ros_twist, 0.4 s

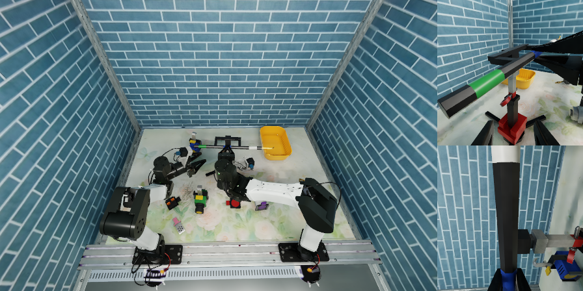R 366 8 257, 99 -11 -6, -7 -6 -100, 14. L 353 126 206, 49 -87 2, -87 -49 0, 42. Camera -127 61 877, 64 -2 -77, -2 -100 1

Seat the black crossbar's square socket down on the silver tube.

right_twist: {linear: {x: 0.009, y: 0.004, z: -0.002}, angular: {x: 0.02, y: -0.01, z: -0.01}}
right_gripper: {position: 0.000}
left_twist: {linear: {x: 0.000, y: 0.000, z: 0.000}, angular: {x: 0.00, y: 0.00, z: 0.00}}
left_gripper: {position: 0.043}
